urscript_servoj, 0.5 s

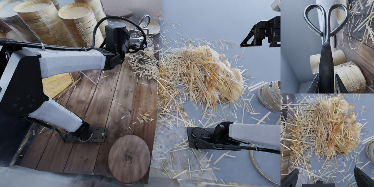R joints -14 76 99 -84 -5 -11, 274 -359 321, 50 -2 -86, -1 -100 1, 92. L joints -31 93 56 22 -30 89, 454 136 237, 98 0 -21, -21 10 -97, 25. Camera -68 20 573, 48 5 -88, 5 -100 -3
servoj([-0.2378, 1.3322, 1.7310, -1.4594, -0.0924, -0.1951]) # right
rq_move(0) # right
servoj([-0.5484, 1.6223, 0.9805, 0.3858, -0.5292, 1.5446]) # left
rq_move(185) # left

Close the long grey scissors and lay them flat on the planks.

servoj([-0.4228, 1.8431, 1.1881, 0.4314, -0.3871, 1.6261]) # left
rq_move(255) # left
